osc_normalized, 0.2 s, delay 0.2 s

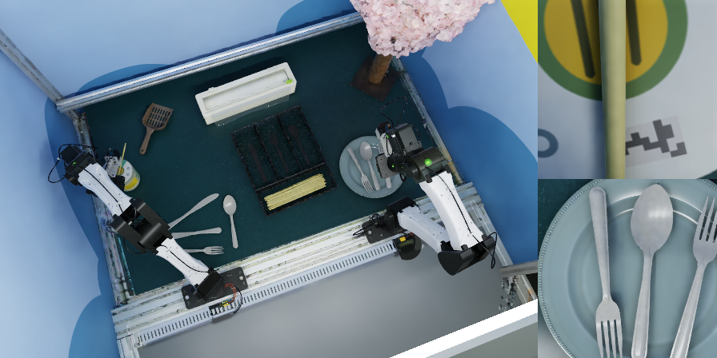R 164 -293 189, 39 0 -92, 0 -100 0, 23. L 374 506 87, -1 0 -100, -42 -91 0, 23. Camera -124 168 1364, 28 -10 -95, -33 -94 0

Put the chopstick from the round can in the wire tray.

[0.000, 0.000, 0.000, 0.000, 0.000, 0.000, 0.50, 0.005, -0.002, 0.014, -0.006, -0.004, 0.000, 1.00]
